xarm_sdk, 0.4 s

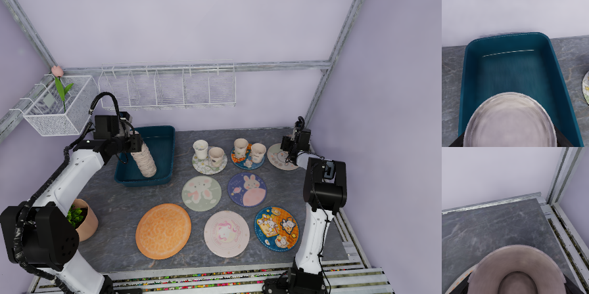R 599 -450 78, 84 -21 -50, -24 -97 0, 70. L 505 266 224, 74 -6 -67, -8 -100 0, 59. Camera -63 -49 818, 65 -4 -76, -6 -100 0
right.set_servo_cartesian([599.2, -449.6, 77.7, 179.7, -59.8, -13.6])
right.set_gripper_position(641)
left.set_servo_cartesian([505.2, 265.5, 223.7, 179.8, -48.3, -4.1])
left.set_gripper_position(546)

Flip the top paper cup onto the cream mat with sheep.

right.set_servo_cartesian([592.2, -446.3, 86.1, 181.4, -56.5, -15.1])
right.set_gripper_position(796)
left.set_servo_cartesian([503.7, 264.3, 234.3, 179.8, -48.4, -4.1])
left.set_gripper_position(459)
